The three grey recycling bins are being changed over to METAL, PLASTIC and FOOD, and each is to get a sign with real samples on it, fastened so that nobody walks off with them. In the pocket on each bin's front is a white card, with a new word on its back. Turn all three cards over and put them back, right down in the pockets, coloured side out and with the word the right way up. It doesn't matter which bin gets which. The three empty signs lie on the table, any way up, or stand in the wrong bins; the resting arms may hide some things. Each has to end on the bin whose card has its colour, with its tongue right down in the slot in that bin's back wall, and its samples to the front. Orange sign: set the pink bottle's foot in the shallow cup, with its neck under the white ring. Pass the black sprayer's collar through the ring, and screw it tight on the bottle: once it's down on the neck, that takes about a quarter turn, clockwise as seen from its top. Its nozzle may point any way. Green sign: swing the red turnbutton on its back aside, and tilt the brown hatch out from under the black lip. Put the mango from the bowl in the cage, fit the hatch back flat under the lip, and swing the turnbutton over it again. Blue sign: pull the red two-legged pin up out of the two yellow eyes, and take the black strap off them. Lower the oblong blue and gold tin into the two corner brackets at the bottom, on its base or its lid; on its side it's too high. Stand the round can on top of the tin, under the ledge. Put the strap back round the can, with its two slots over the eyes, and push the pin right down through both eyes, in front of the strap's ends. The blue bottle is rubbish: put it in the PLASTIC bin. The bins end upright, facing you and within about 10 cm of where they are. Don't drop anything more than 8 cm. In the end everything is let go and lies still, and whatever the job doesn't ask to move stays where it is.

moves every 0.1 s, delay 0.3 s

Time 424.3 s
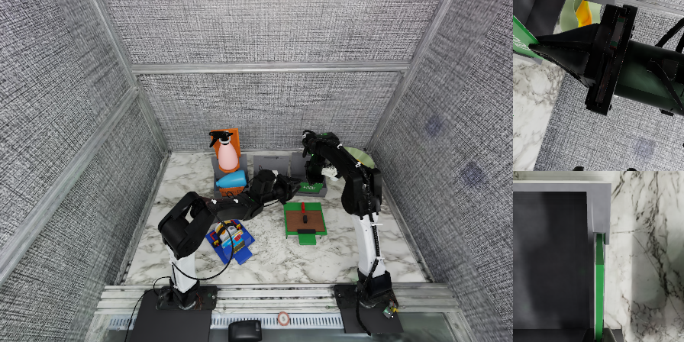C549 R564693400499600500488500401003 L546664382587519546506404528025

R501507501
R502507501
R502505501
R502505501
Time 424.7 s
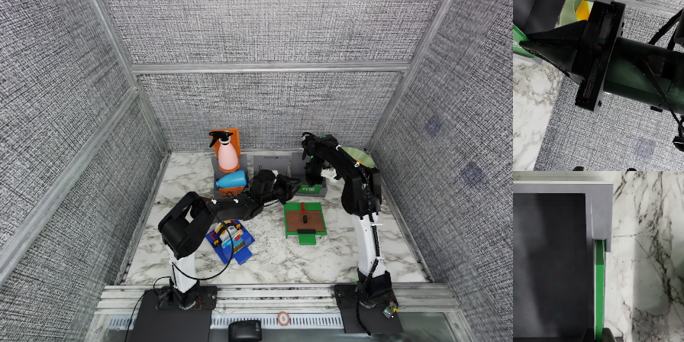C549 R564695400499600500488500401003 L546664382587519546506404528025

R501505501
R502504501
R502503501
R502503501
R501502501
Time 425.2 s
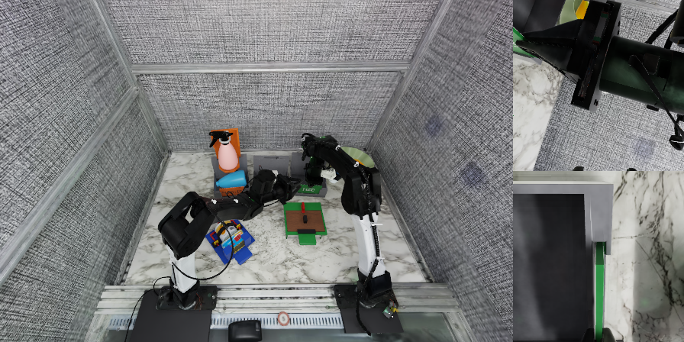C549 R564695400499600500488500401003 L546664382587519546506404528025

R501502501
R502502501
R501502501
R501502501
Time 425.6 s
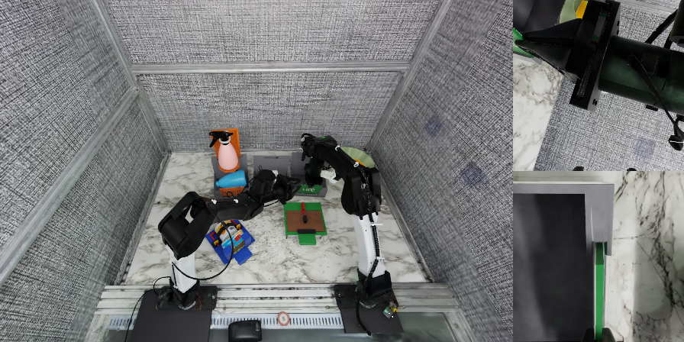C549 R564695400500600500488500401003 L546664382587519546506404528025

R501502501
R501502501
R501502501
R501502501
R501502501
R501502501
R501502501
R501502500
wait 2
R501502499
R501501499
R501501500 L488493495497500505540
R502499501 L476485491494501510540
R502499502 L473482490493501511540
R501499503500500500523 L469481488492502514529
R500499503500500500523 L469490485488503517519
R499498502500500501517 L471503484487504518505
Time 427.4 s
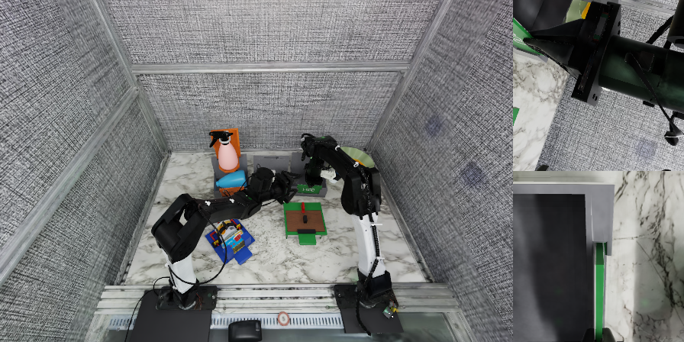C549 R564695400500600500488500401006 L539657381585524546510406531081

R497484500 L468503482486504520500
R495471500502500503500 L466503480485505521500
R495469499502500503500 L469503481486504519500
R496468495 L465501478485504519500
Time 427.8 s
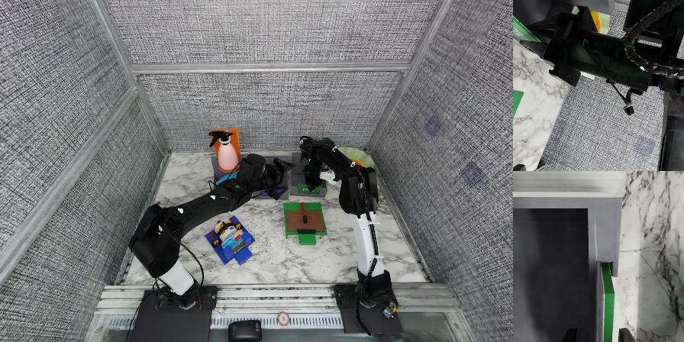C549 R565699401503600498488499401025 L532650379582536544520409537092

R498471490 L462503475484505520500
R498473490498500502500 L467506478485504518500
R499479491 L463510476484505519500
R499486491498500502500 L459516473482505521500
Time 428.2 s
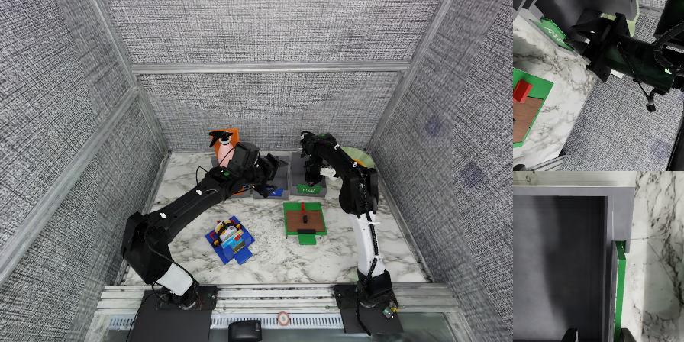C549 R565692402502600502488502401025 L522645375576553538534418546092

R499491491497500502500 L455524472481505523500
R498491492498500502500 L454532472481505523500
R498491493 L467537476482505519500
R497491494 L469543478483504518500
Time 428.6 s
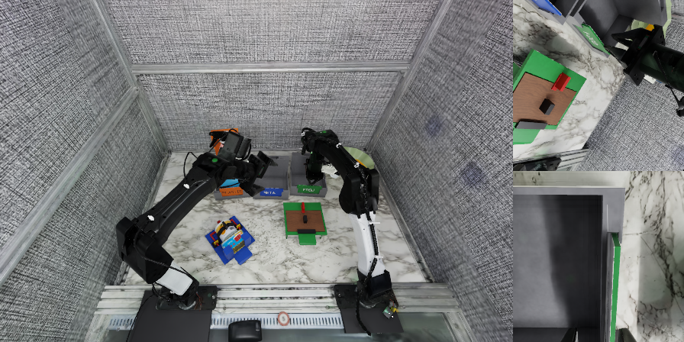C549 R565689402502600501488502401025 L509643370566569531548430553092

R497491495 L470544482485504517500
R497492497 L470543485486503516500
R497493498 L469549484485503517500
R497495499 L469552483485503517500
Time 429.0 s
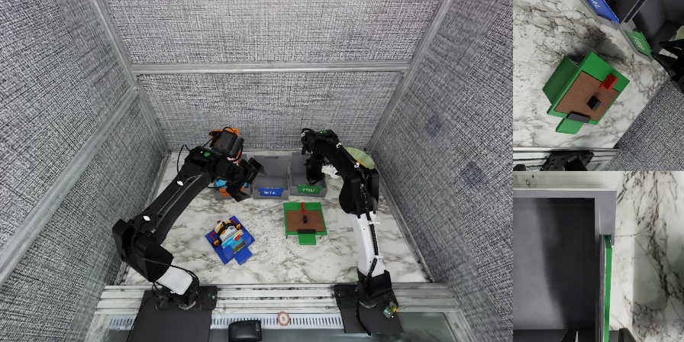C549 R565689401503600500488500401025 L502649365557579522557442558092

R497495500 L469553482485503517500
R498495501 L467554482485502517500
R499495501 L466552483486502517500
R500496501 L467550483486503517500
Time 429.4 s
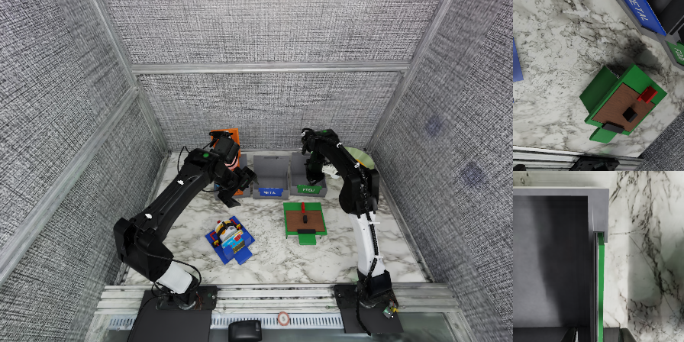C549 R565689400501600499488499401025 L492662361546588513565457563092

R500497500 L467549482486503517500
R500497500 L467549482486503516500
R500497500 L467548481486503516500
L474538484488502513500
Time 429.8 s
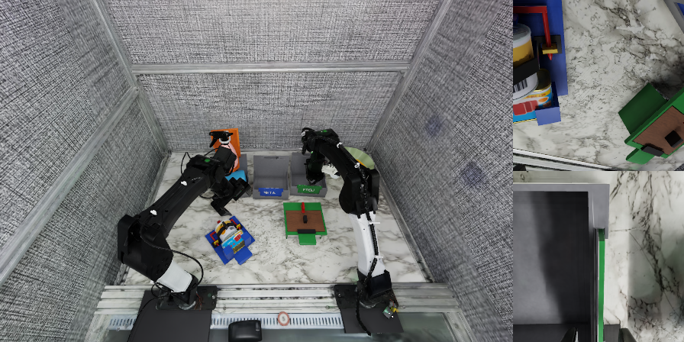C549 R564688400501600499488499401025 L485672359536593506569468565092

L478532486489502511500
R501502500 L480529488490502510500
R501502500 L480529487489502510500
L482528486489502510500
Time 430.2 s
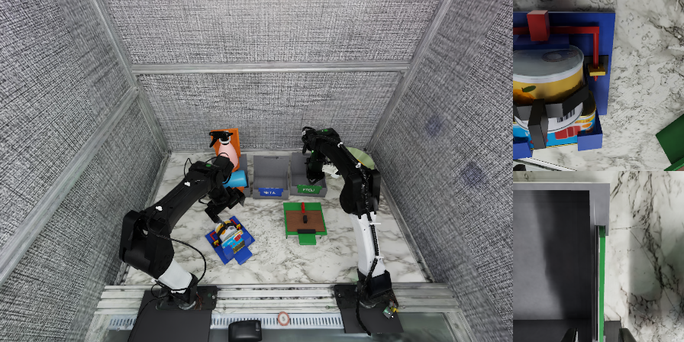C549 R564687400500600500488500401025 L478682356527596500573480566092

L484524486490502509500
L485522486491501508500
L485520487491501507500
L485520487490501507500
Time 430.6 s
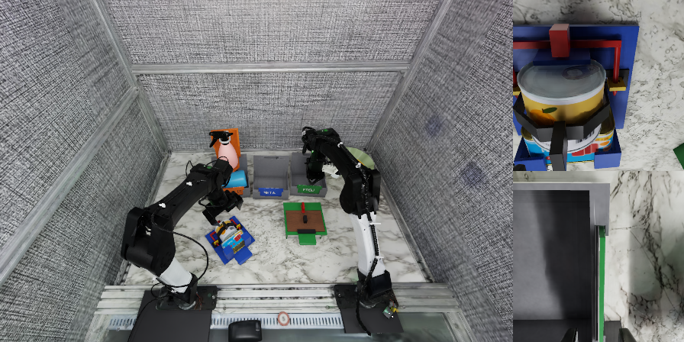C549 R564687400500600500488500401025 L474687355521598496574487565092

L486520487490501507500
L487520486490501507500
L489518485490501506500
L490515486491501506500
